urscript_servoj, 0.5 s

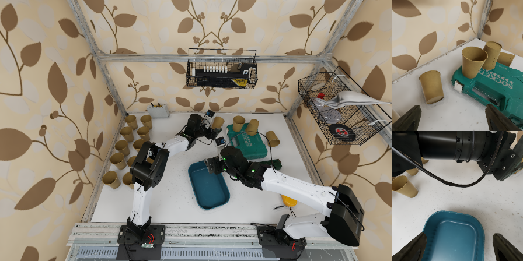R joints 52 79 55 -14 13 22, 283 -11 185, 65 47 -60, 46 -87 -17, 82. L joints -30 119 82 16 18 3, 501 -29 160, 63 -70 -35, -72 -69 7, 83. Camera -118 63 883, 63 1 -78, 1 -100 0
servoj([0.9107, 1.3729, 0.9558, -0.2370, 0.2308, 0.3783]) # right
rq_move(33) # right
servoj([-0.5154, 2.0799, 1.4303, 0.2824, 0.3107, 0.0525]) # left
rq_move(30) # left

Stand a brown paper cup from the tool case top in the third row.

servoj([0.5919, 1.0734, 0.9415, -0.5794, 0.0209, 0.0147]) # right
rq_move(29) # right
servoj([-0.6677, 2.3554, 1.6699, 0.4252, 0.1159, 0.0442]) # left
rq_move(29) # left
